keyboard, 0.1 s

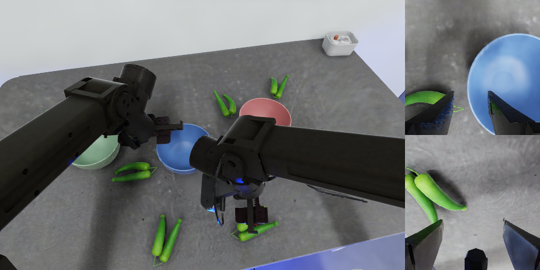R 114 513 206, 27 95 16, 5 -18 98, 61. L -120 489 339, 10 93 36, 99 -11 1, 33. Camera 607, 0 81 58, 100 0 0

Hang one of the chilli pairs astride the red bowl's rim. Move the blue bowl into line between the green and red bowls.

R> a8 f6 s16 k1 q6 l3
